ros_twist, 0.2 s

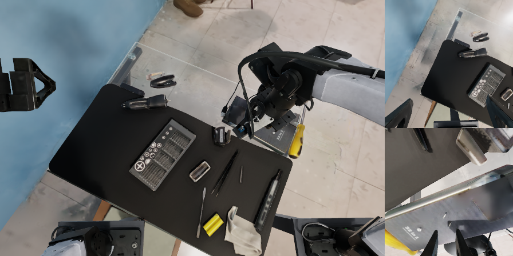R 317 -125 58, 0 -2 -100, 83 56 -2, 20. L 279 348 317, 48 -2 -87, -2 -100 1, 92. Camera 118 85 587, 32 -2 -95, -1 -100 2

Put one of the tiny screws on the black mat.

right_twist: {linear: {x: 0.000, y: 0.000, z: 0.000}, angular: {x: 0.00, y: 0.00, z: 0.00}}
right_gripper: {position: 0.020}
left_twist: {linear: {x: 0.000, y: 0.000, z: 0.000}, angular: {x: 0.00, y: 0.00, z: 0.00}}
left_gripper: {position: 0.092}
